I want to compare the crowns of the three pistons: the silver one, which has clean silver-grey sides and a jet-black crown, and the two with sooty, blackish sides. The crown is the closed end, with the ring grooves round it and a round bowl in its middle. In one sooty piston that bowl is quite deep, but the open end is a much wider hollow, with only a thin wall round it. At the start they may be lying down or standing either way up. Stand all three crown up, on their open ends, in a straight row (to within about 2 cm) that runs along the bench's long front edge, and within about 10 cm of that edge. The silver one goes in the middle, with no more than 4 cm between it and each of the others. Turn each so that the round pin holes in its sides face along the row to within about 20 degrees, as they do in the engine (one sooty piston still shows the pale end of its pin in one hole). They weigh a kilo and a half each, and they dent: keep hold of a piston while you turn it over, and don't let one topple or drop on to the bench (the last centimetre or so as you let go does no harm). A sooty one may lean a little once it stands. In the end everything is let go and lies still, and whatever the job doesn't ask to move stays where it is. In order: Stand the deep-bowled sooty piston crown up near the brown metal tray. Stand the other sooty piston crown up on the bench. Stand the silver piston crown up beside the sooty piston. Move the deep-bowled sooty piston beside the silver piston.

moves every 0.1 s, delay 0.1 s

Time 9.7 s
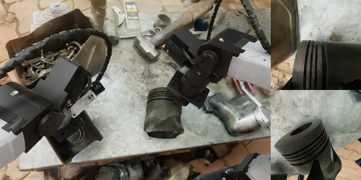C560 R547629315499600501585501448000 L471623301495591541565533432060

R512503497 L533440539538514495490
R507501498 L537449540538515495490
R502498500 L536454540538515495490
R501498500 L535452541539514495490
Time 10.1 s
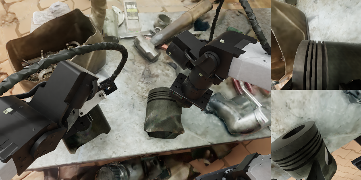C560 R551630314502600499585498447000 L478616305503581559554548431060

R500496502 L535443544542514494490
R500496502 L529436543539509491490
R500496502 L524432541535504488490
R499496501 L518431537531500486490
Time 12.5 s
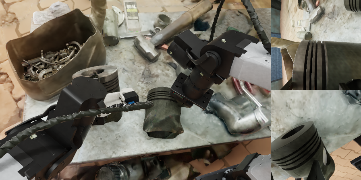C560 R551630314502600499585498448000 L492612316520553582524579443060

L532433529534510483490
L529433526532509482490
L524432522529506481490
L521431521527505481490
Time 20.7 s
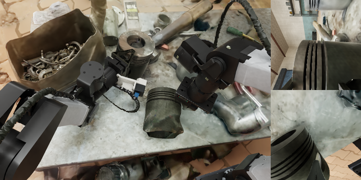C560 R555633314502600499585498448000 L515628354564504576499600496060

L500515493
L500514493
L500514494498501501490
L499513494497501502490
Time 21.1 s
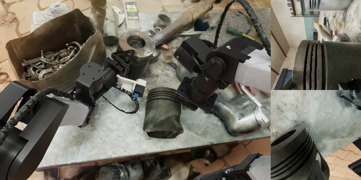C560 R555633314502600499585498448000 L515628354565502576499600497060

L499513495497501502490
L499512495496501502490
L500512496496501502490
L501512497496501502490
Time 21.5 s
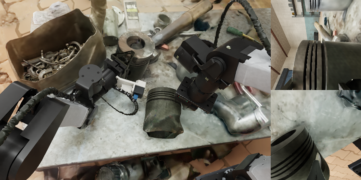C560 R555633314502600499585498448000 L515628353565501576500600499060

L501512498496501502490
L500511498496501502490
L500511498496500502523
L501511498496501502523
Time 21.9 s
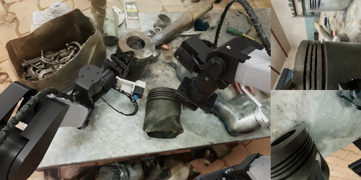C560 R555633314502600499585498448000 L515628353565501576500600499060

L500511499496500502520
L497517501492498502500
L497518502491498501500
L497518502491498501500
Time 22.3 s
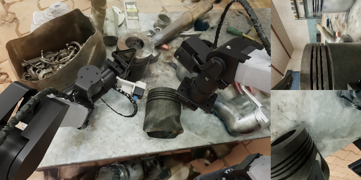C560 R555633314502600499585498448000 L516626352567498574499600504081

L497518502491498501500
L498516501492498501500
L498512501494498501500
L498508501496498500500
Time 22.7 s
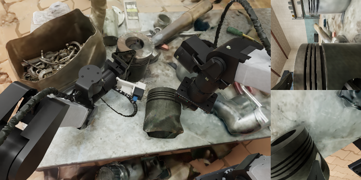C560 R555633314502600499585498448000 L516629352567502574498600499081

L498504501
L499501501
L499500500
hold
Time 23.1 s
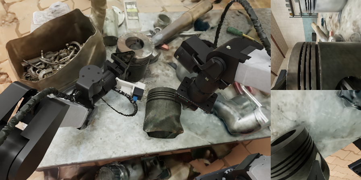C560 R555633314502600499585498448000 L515631353566505575498600495081

hold
hold
hold
R503494502502501501514 L495496494
R506488505504503502508 L490493487
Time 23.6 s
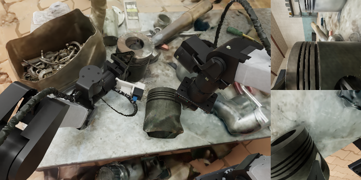C560 R555633314501600499585498448002 L515631353565505575498600495081

R511478509508506503516 L483490478
R514472513511509504509 L477489472
R515474517515511505516 L481490474497503498500
R514478521518513505510 L488491478493506495500
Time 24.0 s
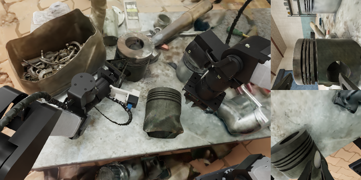C560 R558627316497600507582507443020 L509632345565508576497600492081

R512486524519515506514 L499490484488509492500
R511493526520516506510 L506496485482511491500
R509495530521517507514 L509504485477512491500
R507494533523517508510 L510509484474512491500
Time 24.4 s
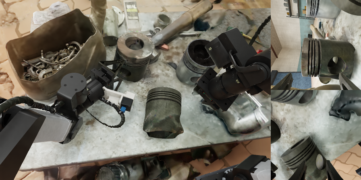C560 R563623319493597523573520435038 L508628340569511571503598482081

R506491536524517508514 L510511484473513491500
R506490537525518509510 L511509485472513491500
R506488538526518509514 L511505486473513490500
R506487538526518509510 L511502486474513490500
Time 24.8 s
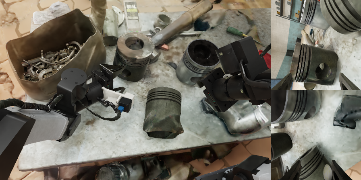C560 R567623324492591541561537430056 L510632336577521560509590457081

R506486538527518509514 L511502484474513490500
R506485538527519510510 L511502484473513490500
R506487534527519510509 L511501483473513490500
R505488532528519511505 L511500483474513489500
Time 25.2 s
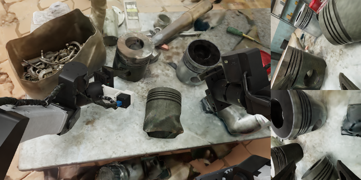C560 R570623330494581559547554431073 L512634333584527547511576436081

R504489530528519511505 L511503484473513489500
R503490528529519511500 L512507485473513490500
R501488527530519511505 L512512487472513490500
R501487525531519512500 L512521487470513491500
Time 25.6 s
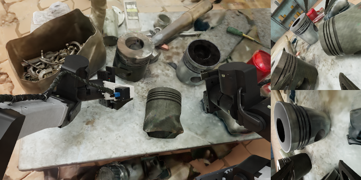C560 R573627334500568573532569436079 L516632330591526533512559420081

R502485525531520513505 L511527487469514491500
R502485524531520513500 L511527487469514491500
R502484523530519513505 L511522488471513491500
R503482521529518513500 L509518488474512491500
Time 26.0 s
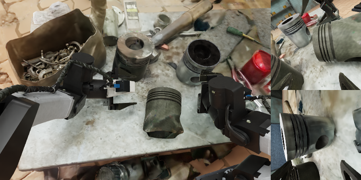C560 R574631337509552585519583447085 L520638329595525517507536407081

R502478519526515512500 L507515489478511492500
R501477516524513512500 L506513489481510493500
R501478514523512511500 L506512491483509494500
R501483511520511510500 L506512492484509494500
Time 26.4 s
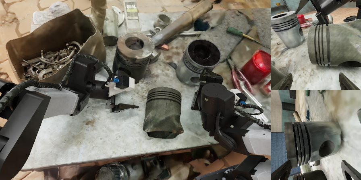C560 R575631340517537591509592461087 L522641327598520506502517401081

R501485509518510509500 L506511493486508494500
R501484508517509509500 L506511492487508495500
R501483507515507508500 L504509493491507496500
R501483506512506507500 L502506495494506497500
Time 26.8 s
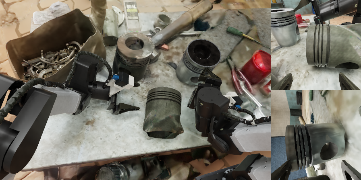C560 R575632341522529593503595470087 L523644326599517500499504400081

R501483506510505506500 L501505496497505497500
R501485505509504505500 L501506496497504498500
R500488504507503504500 L502507496498504498500
R500491504505502503500 L501508496498504499500
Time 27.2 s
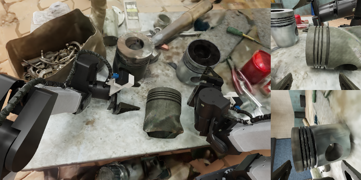C560 R576630342524524594499597475087 L523643326599515498498502400081

R499493503504502502500 L501507496498503499500
R499495502502501502500 L500504497
R498497502 L500501498
R498498502
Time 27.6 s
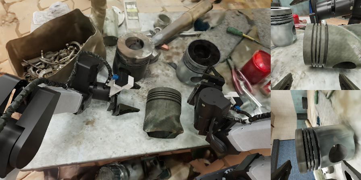C560 R576628342526521594497598479087 L524645325599514495495500400081

R498499501
hold
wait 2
R499499508501497499500 L507503499500500499500
R499498515503495499500 L513506497
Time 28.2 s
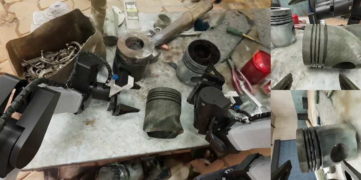C560 R576628343526521594496598479087 L524645325599514495495500400081

R499499520504493498500 L518507497500500497500
R499499522505491498500 L523505496500501497500
R496495521507490499500 L524501499500500496500
R495493519508490500500 L522496502501499496500
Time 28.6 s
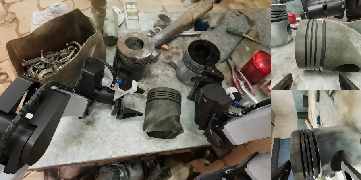C560 R577630348523520595499598480087 L528649323599511492492498400081

R493491514507491500500 L515494504502498497500
R494492512506492500500 L513493505501498497500
R495492511506493500500 L512494505501498498500
R497496510505493499500 L513495504
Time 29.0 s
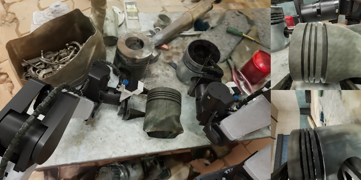C560 R577629352518515597499599485087 L533648323599508490490499400081

R498498507503494499500 L510497502
R498497504503495499500 L510497502501498499500
R497496503502496499500 L510497503
R498497502502497499500 L512496503501498498500
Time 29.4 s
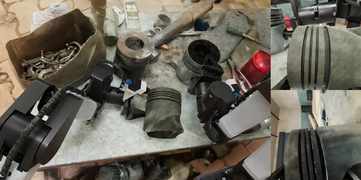C560 R577629354514513598499599487087 L535648323599507490490498401081

L511495502
L509494502
L507493503
R499501500500499499460 L506493503502498499460
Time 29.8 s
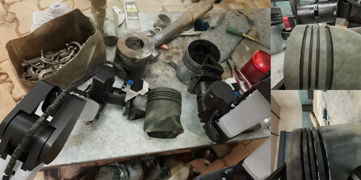C560 R576628354513512598499599488087 L537648323599507489490497401081

R499501499500500499460 L505493503502498499460
R500501499499500499460 L504494503502498499460
R500501499499500500460 L504494502502499499460
R500502499499500500460 L504494502502499499460
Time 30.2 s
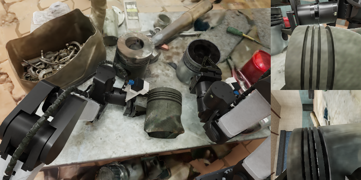C560 R576628354513511599501599489065 L537648323599506490490498401060

R500502499499500500460 L503494501502499499460
L502494501
L501494501
L500495501
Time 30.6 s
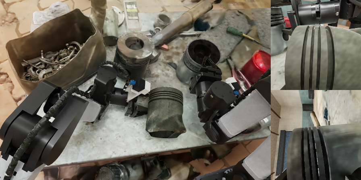C560 R576628354513511599501599489065 L538648323599507492492498400060

L499495501
L499495501
L499495501
L499495501
L500495501
R500499500500500501490 L498483500
R500497500501500501490 L495471499503500499490
R499483500505498502490 L491459496504500499490
R497468501509497504490 L487447493504500499490
R495452499513494505490 L480439490510501499490
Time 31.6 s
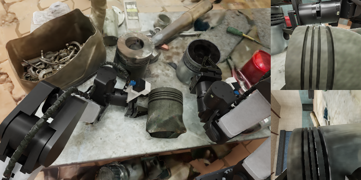C560 R576628354512512599501599488065 L538647322599509494494496400060

R493436500518492507490 L476432488518502498490
R489429498523487509490 L470433488527502498490
R486422497526484511460 L467430491536502496490
R488426499527487512460 L477431496534504493490
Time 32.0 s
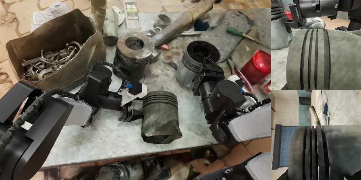C560 R575626352503516599506598484060 L531645318598518499500496400059

R489426503528491513460 L488431498531507490490
R490426506529495514460 L499431499527510488490
R492426507529497515490 L502430496524512487490
R492426506529497515490 L503430495523512487490
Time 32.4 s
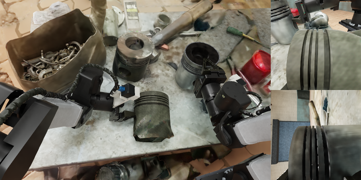C560 R574626350497518598508598483060 L525645318597523505504504400059

R492426507529497515490 L503431495523512487490
R492427507529497515490 L504433495521512487490
R494427507529498515490 L504439494517511487490
R496428507528499514490 L503448493514511488490
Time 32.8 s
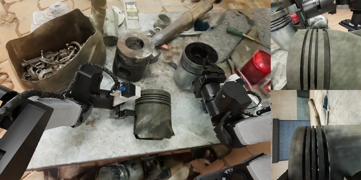C560 R573625350495518598507598483060 L526639319598521506503514401059

R492424501530493512490 L493454489518510491490
R494425500530494511490 L493467488514508494490
R497427500530496510490 L494480489510506496490
R502427501531500510490 L497496490503505498490
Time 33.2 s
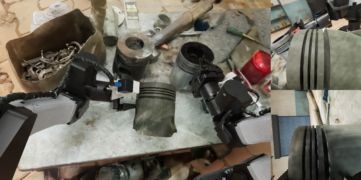C560 R570625350486519597505598481060 L525625319599513504499531405059

R505427502531503510490 L499510490498504500490
R507426502531504510490 L500516491495503501490
R507426502531504510490 L499517493494501502490
R507427502531504510490 L499517494494501502490
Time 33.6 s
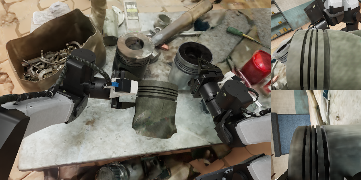C560 R569625350484519597505598481060 L524622318599511501497536407059

R506427502531504510490 L500515495494501502490
R499424497532496510490 L491506494503499502490
R498424496532495511490 L491505495504499502490
R496426496531494511490 L492504496503499502490
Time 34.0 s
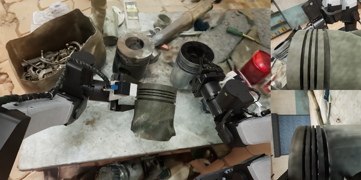C560 R570624350485518597506598482060 L523624316599512500496535406059

R488428490531487510490 L486490497511497502490
R481431485530479509490 L478479496520496501490
R476435480529473507490 L470474493526495502490
R471437477529470506490 L468471494529494503490
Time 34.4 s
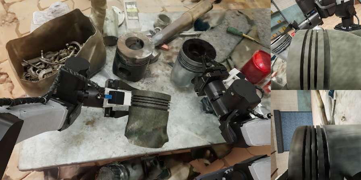C560 R570621349478515596505599486060 L519626313599514503496542410059

R467442475527467504490 L469475494530494503490
R465447473525465503490 L470483493529494504490
R464452471523464503490 L470495491528494505490
R464458469521464502490 L469503491527494505490
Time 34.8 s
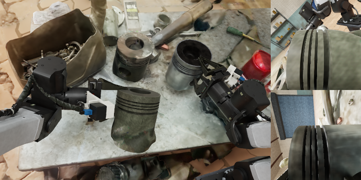C560 R565619346456513589506599489060 L509617310599513510499567426059

R464467466518464502490 L468506492528493505490
R464473464516463501490 L468505492530493504490
R465478461514463501490 L469501493532494504490
R465484458512463501490 L470497493533494503490
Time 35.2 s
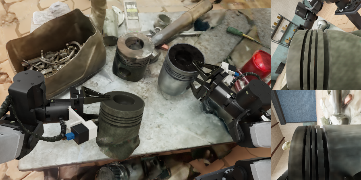C560 R559618340434510574506599491060 L499620305597514519499582443059

R466488456510463501490 L470496492534495503490
R467493454508463501490 L470496490534496503490
R468497453506464501490 L473497489531497503490
R469501453504464501490 L476497488529498503490
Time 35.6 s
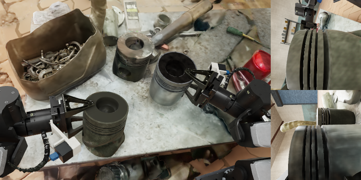C560 R552617330416508554507600495060 L488621301595511529499595468059

R470504453502464500490 L482496490524499503490
R470506452500463500490 L486497493520499502490
R477503461500470501490 L492499497513499502490
R479503463500471501490 L496502501507498501490
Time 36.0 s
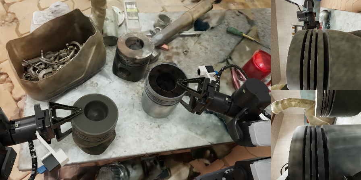C560 R545618321405509531508600496060 L483619297595505530498600492059

R482504465500473501490 L497507504501497501490
R483506466499474501490 L497510506497495501490
R484507466498475501490 L496513508495493501490
R487509466496476501490 L495513510494492501490
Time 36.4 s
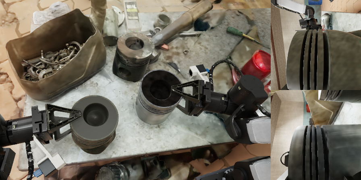C560 R540617316402508516508600501060 L483617295597502526497600501059

R489509469495478501490 L495513510493491501490
R491509471495479501490 L495513510493492500490
R492509474495481501490 L496512510494493500490
R493509474495481500490 L497509508495495500490
